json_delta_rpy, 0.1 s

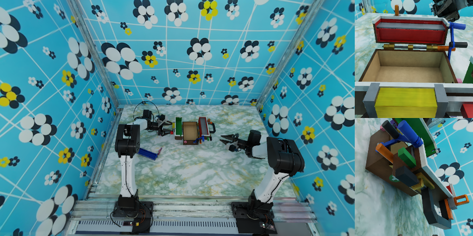R 376 -205 93, 44 89 -14, 53 -12 84, 25. L 456 119 98, 3 -98 -20, -100 -3 0, 61. Camera -118 69 883, 64 1 -77, 1 -100 -1

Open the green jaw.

{"right": {"grip": 0.29}, "left": {"position": {"x": -0.2, "y": 0.8, "z": -1.3}, "rotation": {"roll": -0.8, "pitch": -0.1, "yaw": 0.0}, "grip": 0.65}}
